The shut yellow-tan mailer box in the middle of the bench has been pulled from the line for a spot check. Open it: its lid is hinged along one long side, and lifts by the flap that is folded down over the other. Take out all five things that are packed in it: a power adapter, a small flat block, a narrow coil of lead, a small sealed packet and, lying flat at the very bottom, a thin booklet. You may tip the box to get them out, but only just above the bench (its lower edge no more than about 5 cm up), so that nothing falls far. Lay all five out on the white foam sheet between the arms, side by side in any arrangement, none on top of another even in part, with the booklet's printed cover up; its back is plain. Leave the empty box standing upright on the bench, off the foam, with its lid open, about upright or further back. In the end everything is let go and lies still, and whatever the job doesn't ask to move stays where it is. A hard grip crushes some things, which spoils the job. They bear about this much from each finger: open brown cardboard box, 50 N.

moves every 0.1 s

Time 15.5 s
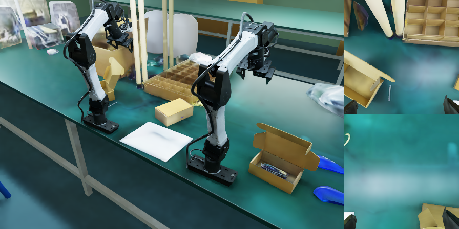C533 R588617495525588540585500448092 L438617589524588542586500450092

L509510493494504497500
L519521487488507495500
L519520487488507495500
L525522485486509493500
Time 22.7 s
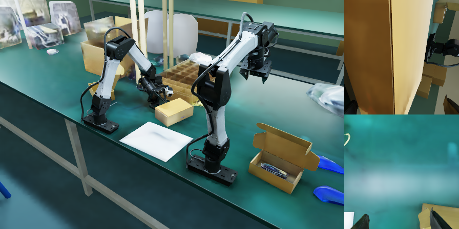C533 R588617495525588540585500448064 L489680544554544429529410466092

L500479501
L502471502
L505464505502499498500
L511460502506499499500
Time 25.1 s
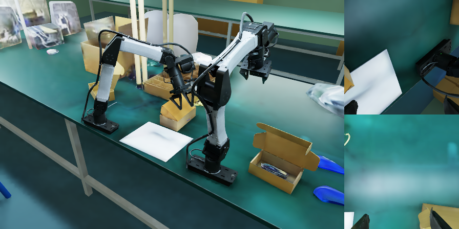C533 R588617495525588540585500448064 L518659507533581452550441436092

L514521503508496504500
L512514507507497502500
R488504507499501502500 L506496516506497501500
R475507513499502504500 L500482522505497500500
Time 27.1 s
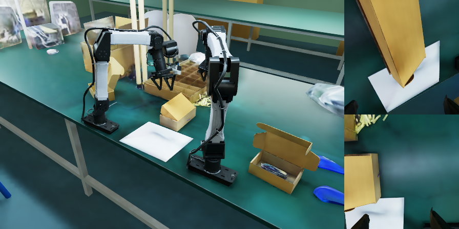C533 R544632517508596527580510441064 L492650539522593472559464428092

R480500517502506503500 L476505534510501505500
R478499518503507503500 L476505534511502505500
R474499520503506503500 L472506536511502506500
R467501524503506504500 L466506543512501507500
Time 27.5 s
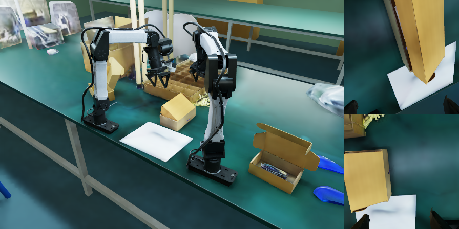C533 R535634522505597525578512439064 L485651548520596478560471426092

R478500519503506503500 L473505533510502506500
R478500519503506504500 L473505533510502506500
R474499521503506505500 L470505535510502507500
R465502525502505506500 L464505541511501508500
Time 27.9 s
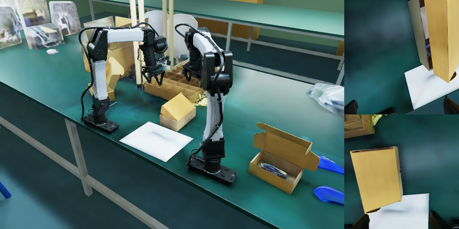C533 R527637527503597525575514436064 L478651557517597484561477424092

R474502518501504505500 L472505532509502507500
R473501518502505506500 L471505531509503508500
R469500520502505506500 L468505534509503508500
R462502524502505507500 L462505540510502509500
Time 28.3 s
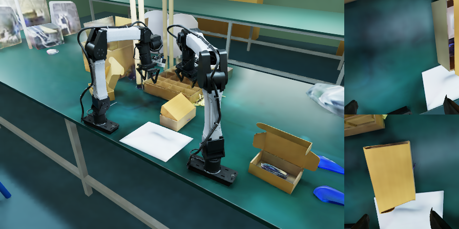C533 R518640532500597523573516433064 L470652566514599490562484423092

R472502518501504506500 L469504531508502508500
R473505517500504506500 L469504530508502508500
R470505519501504506500 L467504532509502508500
R463510521500504506500 L461503538510502509500
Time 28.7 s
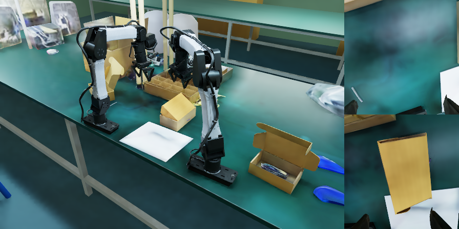C533 R509643537496598521570518431064 L462652574510599496563491423092

R472508516500503505500 L469503529508502509500
R477514513498504504500 L480502519506503507500
R479519513497504503500 L488502512504502506500
R476526514496503503500 L491502510503501504500
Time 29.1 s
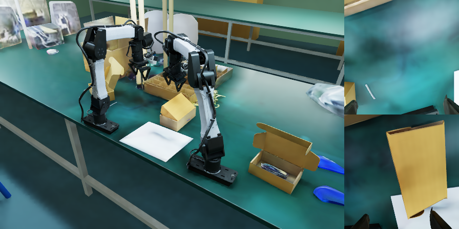C533 R503650541495599517568515428064 L458652578507600500561496421092

R481534510494502501500 L491502509503500504500
R488536506493502500500 L492502509503500504500
R493534503493502499500 L493502507502500504500
R495526501495501499500 L496502505
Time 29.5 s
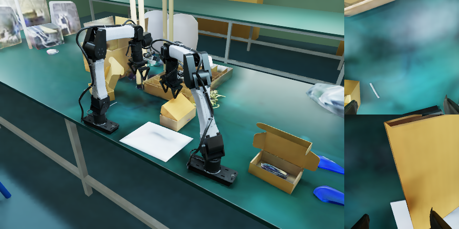C533 R500661543496600509567509426064 L456652579504600502561499421092

R496526499494501499500 L498502503
R497524498495500499500 L500502502
R497525498495500498500 L500502501
R498523497495500498500 L501502501
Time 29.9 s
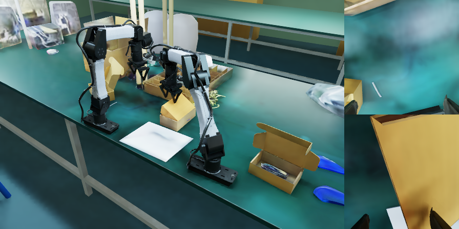C533 R499668542498600504567505426064 L455652580503600503561500421092

R498520497495500499500
R498517498496500499500
R498515498497500499500
R498515498497500499500
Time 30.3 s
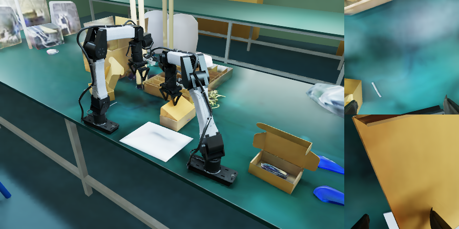C533 R500672542499600501567502426064 L455653580502600502561500421092

R498515498497500499500
R498515498497500499500
R498513498
R498510498
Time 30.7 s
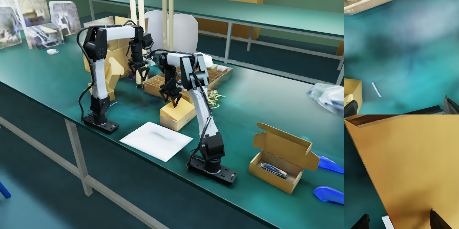C533 R500674542500600500567500426063 L455653580502600502561500421092

R498507499
R498507499
R498507499
R498507499
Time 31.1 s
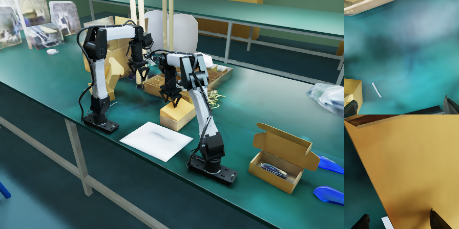C533 R500674542500600500567500426063 L456653580502600502561500421092

R498505498
R498503498
R499501499
hold
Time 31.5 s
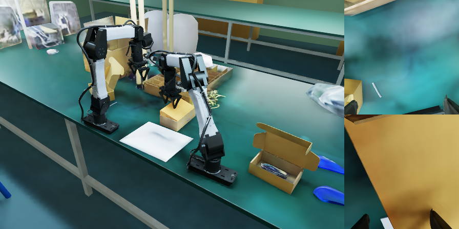C533 R499676541500600499567499426063 L456653580503600502561500421092

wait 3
R498486497 L506502494496499496500
R497471494 L513504488492497492500
R495462495 L516505485490497490500
R487464490505497501500 L519507482487495488500
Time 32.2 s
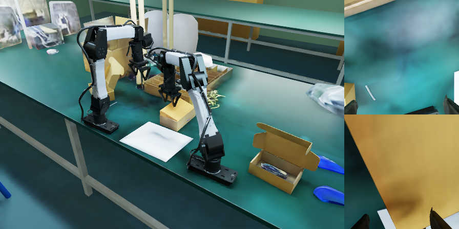C533 R498671539502600496567496426063 L459653578509600498562493422092

R483471478505495501500 L521509479486495488500
R484472471505494501500 L519511479485495489500
R486471467506493501500 L519512476484495489500
R487474468507493501500 L520512475483495488500
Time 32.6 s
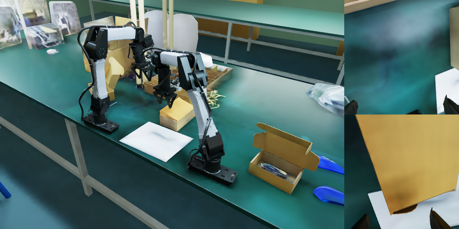C533 R492668528502600495573495431063 L464654574521597488563478426092

R488479469506494500500 L519511475484495489500
R487482468506494500500 L520510475483495489500
R488483467507494500500 L521510474483495488500
R489482469507494500500 L519510474483495489500
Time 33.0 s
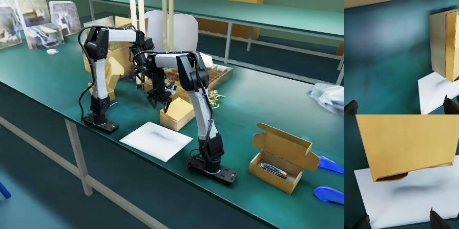C533 R486667515503600496578495438063 L470657570533592478563462432092

R489481469507494500500 L519509473482495489500
R488483469507494499500 L520508472482495488500
R490484471507494499500 L520507473483496489500
R489484471508494500500 L520507471482496489500
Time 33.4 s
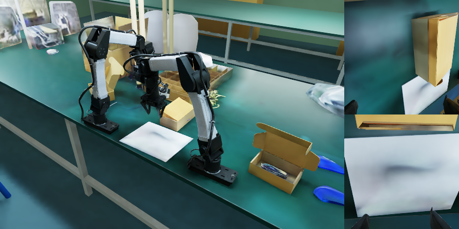C533 R481666503505600498584495446063 L476659566544585470561447441092

R489484470508494500500 L521506470482496488500
R489484472507495501500 L518506470482496489500
R494484485507498501500 L520506468480496488500
R501486497506500501500 L523506466479496486500
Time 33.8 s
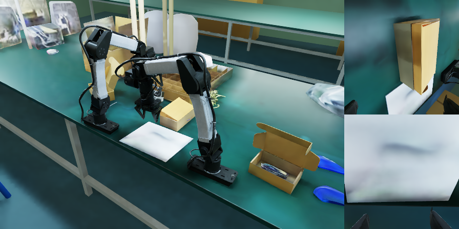C533 R477666493506600500587495451063 L483662561556574463555433450092

R504486504506501501500 L526509462477496484500
R504486504506501501500 L524510461476496485500
R504486504506501502500 L515506466478497491500
R504486504505500502500 L509507470480499495500
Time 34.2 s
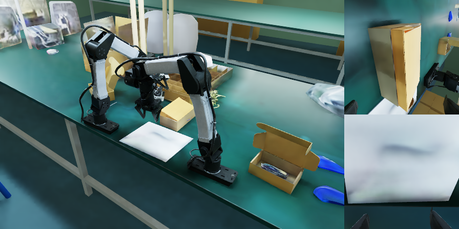C533 R477664494505600502587496450063 L491666555569559457545419461092

R503488503504500502500 L507510476484500495500
R502494503 L505514477486500497500
R501498502 L503514477487501499500
L502511479489501499500
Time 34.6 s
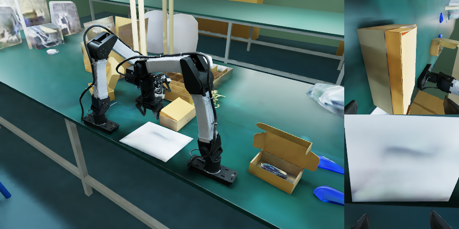C533 R478662494504600505587499450063 L494669553572552454541415467092

L501511481490501499500
L499510482490501499500
L499511482491502500500
L499510482491502500500
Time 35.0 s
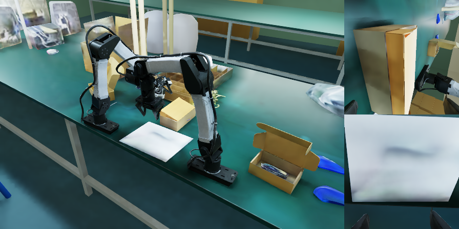C533 R478662494504600505587499450063 L496672551574548453538413470092

L499509482492502500500
L497507483492502500500
L495505485493502501500
L495504486494502501500
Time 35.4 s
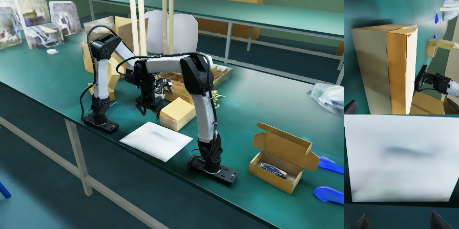C533 R478662494504600505587499450063 L497673551574547452538412472092

L495503486494502501500
L495503486495502501500
L497502489496502500500
L498500494
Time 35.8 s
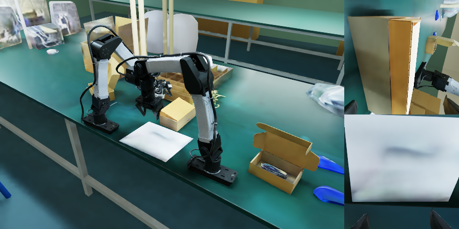C533 R478662494504600505587499450063 L496674548573546449538411475092

L500499498
hold
hold
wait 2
L505491491
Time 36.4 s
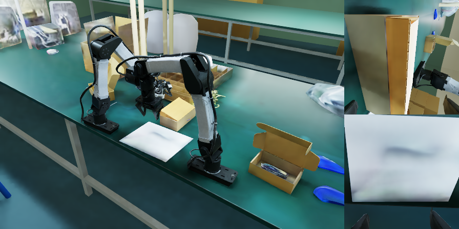C533 R478662494504600505587499450063 L496673547573545448537410475092

L511481482499500499500
L515477480498499499500
L516478487498497499500
L512487493498496501500
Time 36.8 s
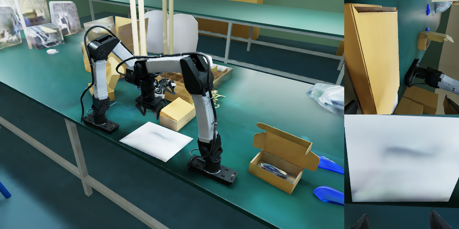C533 R478662494504600505587499450063 L501668540574541446533409476092

L507492497499496503500
L506488499501496503500
L507480498502498502500
L509473497503499501500
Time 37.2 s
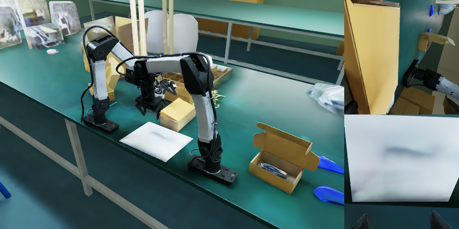C533 R478662494504600505587499450063 L502668539572544447538410479092

L514466499505499499500
L518462498507499499500
L521461497507499499500
L523463496508498500500
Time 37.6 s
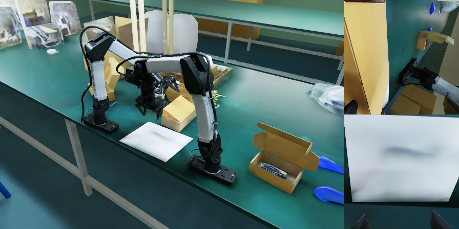C533 R478662494504600505587499450063 L505660535569548446542412477092

L524465496508498501500
L518473500507497500500
L512480505506497497500
L507487507505496498500
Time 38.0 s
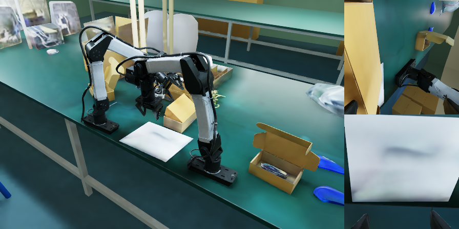C533 R478662494504600505587499450063 L509656533568551447545414475092

L506488507505497497500
L506487507505498497500
L506487507505498496500
L506487506505498496500
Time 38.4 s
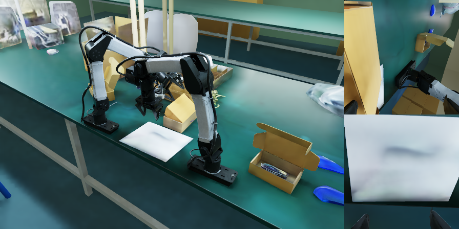C533 R478662494504600505587499450063 L510654534569552449545414474092

L504490504504499497500
L503494503
hold
hold
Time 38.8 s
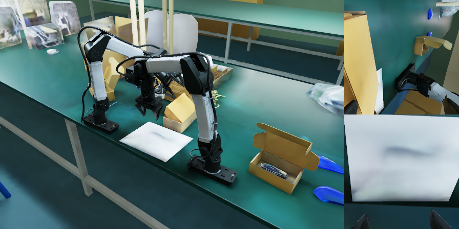C533 R478662494504600505587499450063 L511652535571552451543414472092

hold
hold
hold
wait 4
L489502504498497499500
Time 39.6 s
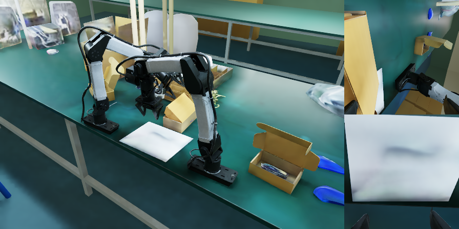C533 R478662494504600505587499450063 L511652535570552451543414471092

L481504509497494497500
L480506507496494498500
L483516506495496501500
L487522504495498502500
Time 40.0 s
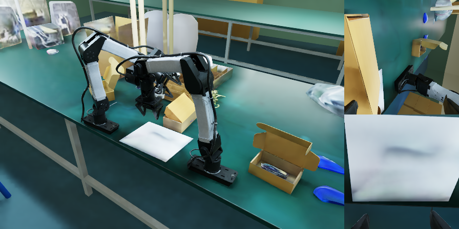C533 R478662494504600505587499450063 L507652537575548454539412473092

L488525504495499502500
L490523503496499501500
L491522502496500502500
L491522501496500503500
